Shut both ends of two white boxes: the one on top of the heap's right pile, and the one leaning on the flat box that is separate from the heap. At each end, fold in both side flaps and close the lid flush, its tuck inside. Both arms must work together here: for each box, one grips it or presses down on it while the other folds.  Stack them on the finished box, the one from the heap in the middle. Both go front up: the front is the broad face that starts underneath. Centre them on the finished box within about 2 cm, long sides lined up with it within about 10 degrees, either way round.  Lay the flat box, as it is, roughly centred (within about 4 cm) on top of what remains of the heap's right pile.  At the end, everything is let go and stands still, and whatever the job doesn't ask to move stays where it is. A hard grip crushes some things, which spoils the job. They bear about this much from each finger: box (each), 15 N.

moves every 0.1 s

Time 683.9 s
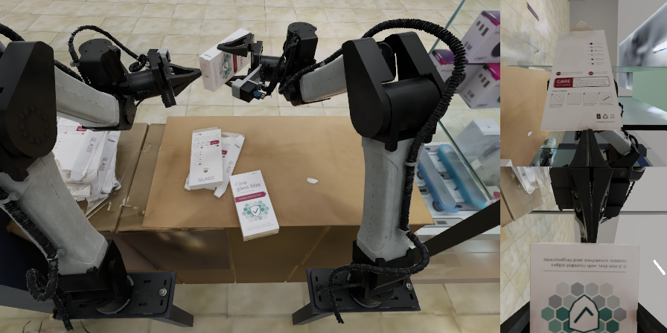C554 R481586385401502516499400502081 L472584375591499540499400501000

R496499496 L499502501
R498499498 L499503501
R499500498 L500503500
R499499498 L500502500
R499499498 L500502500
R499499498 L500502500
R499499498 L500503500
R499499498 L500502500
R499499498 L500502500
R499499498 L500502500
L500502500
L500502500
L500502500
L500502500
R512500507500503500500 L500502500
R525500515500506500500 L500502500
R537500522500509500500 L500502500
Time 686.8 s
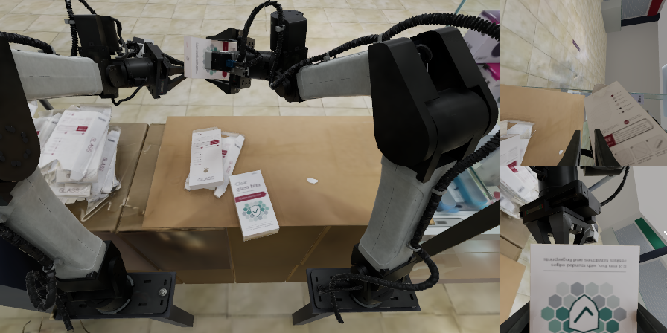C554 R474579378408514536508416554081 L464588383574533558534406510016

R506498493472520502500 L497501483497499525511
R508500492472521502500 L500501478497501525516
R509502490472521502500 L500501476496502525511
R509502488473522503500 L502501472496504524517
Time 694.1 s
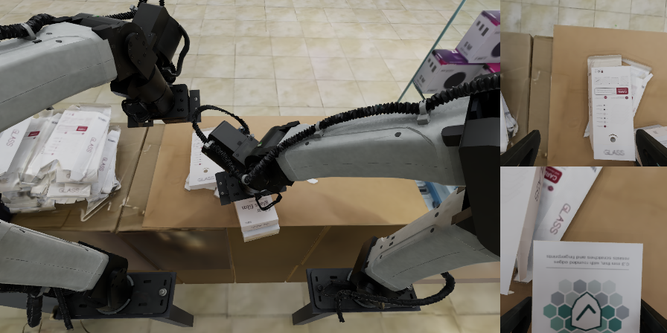C554 R499626325490591541597499525093 L458598349499591542599496510093

R498481503504500506500
R497467505507501511500
R496454507509501515500
R498447506509501514500 L506507502
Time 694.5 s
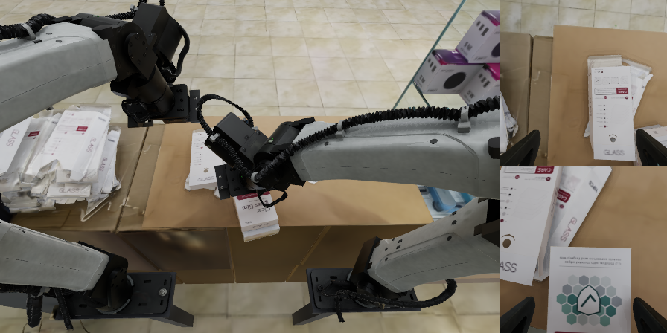C554 R498618326483587546597506526093 L458598349499591542599496510093

R500447504507500511500 L512514503
R502452503505500508500 L515518504
R506449503502500502500 L517523505
R511446502498499497500 L517527507
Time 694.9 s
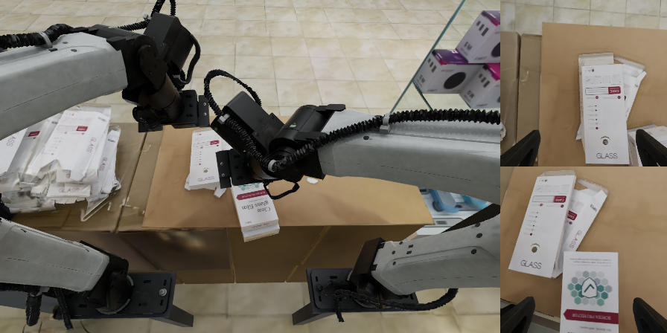C554 R498606326479585549596510525093 L463601349502591542600494508093

R514452500497499495500 L514527507498498501500
R519461496494498491500 L513527506499497502500
R523473490491498488500 L511524506500497502500
R523477490490498488500 L511524505500497503500
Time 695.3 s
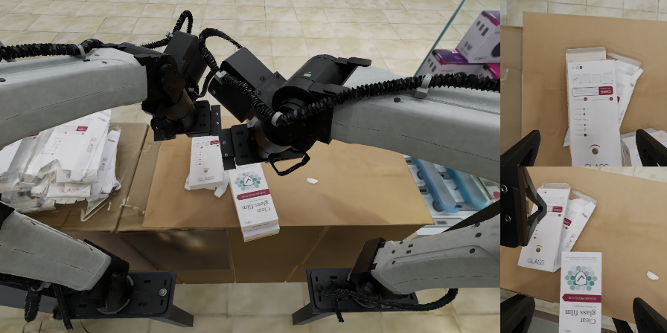C554 R502594327485587546597504525093 L469608349503591541600493507093

R517485492492498491500 L506519505500497503500
R512493493494498494500 L504517505501497503500
R507496494496498497500 L502516504501497504500
R502494497498498499500 L502516503500497504500
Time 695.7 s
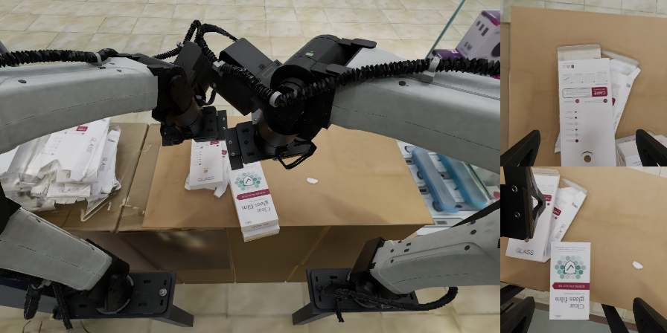C554 R506593325491590542597498525093 L472611350504591542599492507093

R500493499 L502516503500498504500
R498492500 L501516503499497504500
R498493501 L501516502499498504500
R499495501 L501516502499498504500
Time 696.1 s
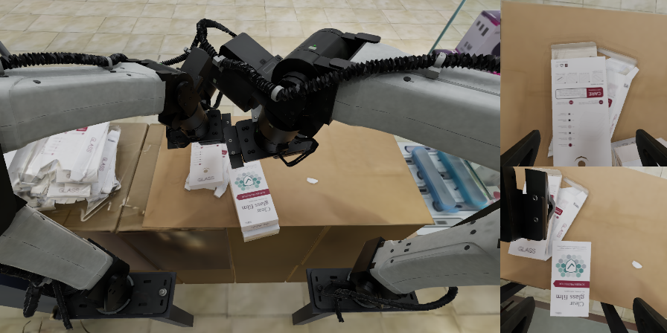C554 R505592325491591541596498526093 L474614350505591542599492507093

L499514502500498505500
L497512502500497505500
L496510502499497505500
L495510502499497505500
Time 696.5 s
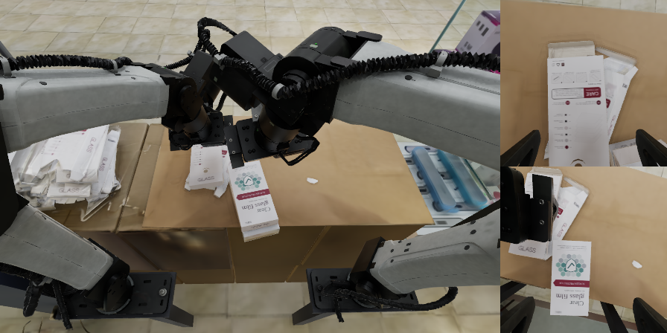C554 R505592325491591540596498527093 L475615350504591542599492508093

L495510502499498505500
L495509502499498505500
L496507502499499504500
L497504501
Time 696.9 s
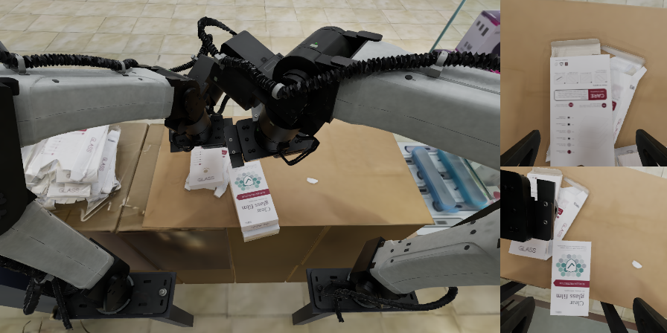C554 R505592325491591540596498527093 L474617350501591541599495509093

L498501501
hold
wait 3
L501502500
L501504499499500500500
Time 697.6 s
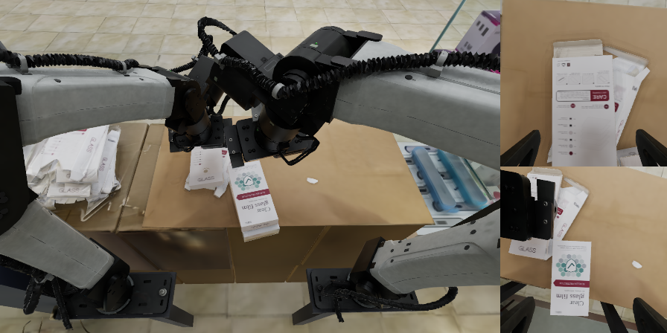C554 R505592325491591540596498527093 L473617350500591541599496510093

L501508499497500501500
L501511498496501502500
L501513497496501502500
L501511497496501502500
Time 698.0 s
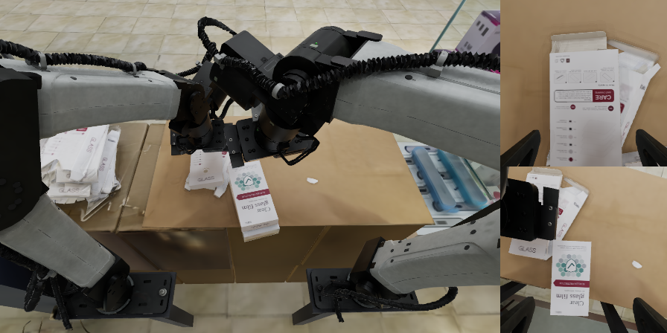C554 R505592325491591540596498527093 L473621350498593538600499510093

L499511498496500502500
L497512498496500502500
L496512499496499502500
L496512499496499502500
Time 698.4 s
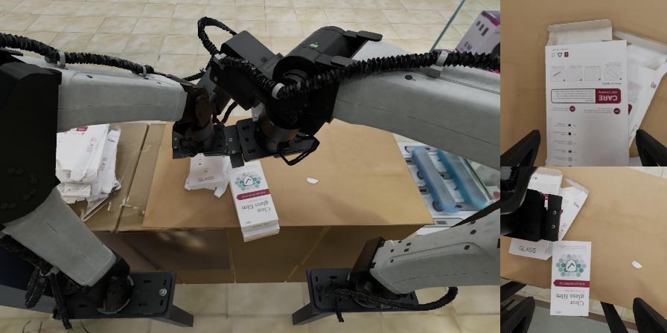C554 R505592325491591540596498527093 L473625349495594534600501509093

L497511498496499502500
L498510498497500501500
L498506499
L499504499498500501500
